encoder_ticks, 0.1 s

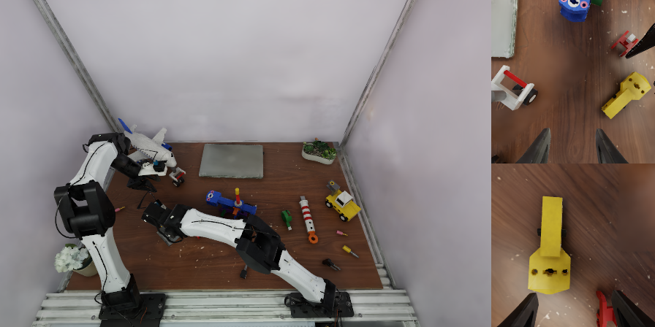R joints 68 138 120 -51 13 19, 245 197 65, 36 25 -90, 71 -70 9, 72. L joints 9 120 110 -88 30 103, 382 283 152, -1 -51 -86, -100 2 0, 47. Camera -120 -53 896, 63 -1 -78, -1 -100 1
2816,3614,3418,1471,2201,2267,72,2154,3409,3297,1048,2391,3223,47

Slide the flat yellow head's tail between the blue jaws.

2833,3635,3443,1493,2186,2317,73,2154,3409,3297,1048,2391,3223,46
